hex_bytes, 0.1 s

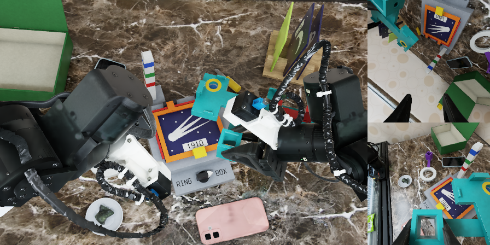R 101 600 226, -77 60 21, 32 8 95, 34. L -56 525 241, 28 75 59, -76 56 -35, 42. Camera 850, 3 92 40, 100 -4 0

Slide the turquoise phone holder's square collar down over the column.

8097B885C81E7E0685FFF8008008008078007F98EC
